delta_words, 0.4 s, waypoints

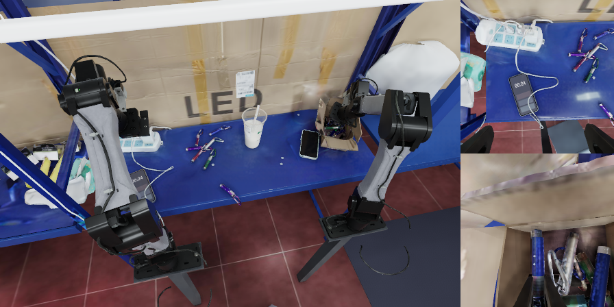R 442 757 792, -10 79 61, 91 32 -26, 12. L -285 506 474, -7 87 48, 99 -1 17, 92. Camera 815, 0 79 62, 100 1 0

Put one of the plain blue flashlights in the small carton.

R left 2 down 8 near 5 tipnear 1 tipleft 1 close 12 L right 0
